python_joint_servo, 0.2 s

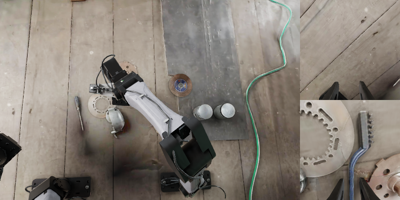R joints 35 120 85 -44 0 -51, 349 27 7, 14 12 -98, 99 -7 13, 26. L joints 36 57 51 -67 -2 -10, 151 356 134, 19 21 -96, 73 -68 0, 34. Camera 175 9 768, 19 -13 -97, -2 -99 13
right.servo_j([0.618, 2.100, 1.487, -0.762, -0.005, -0.889])
right.gripper.move(0.026)
left.servo_j([0.632, 0.990, 0.892, -1.174, -0.041, -0.183])
left.gripper.move(0.034)

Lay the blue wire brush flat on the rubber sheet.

right.servo_j([0.619, 2.107, 1.477, -0.745, -0.005, -0.889])
right.gripper.move(0.020)
left.gripper.move(0.035)
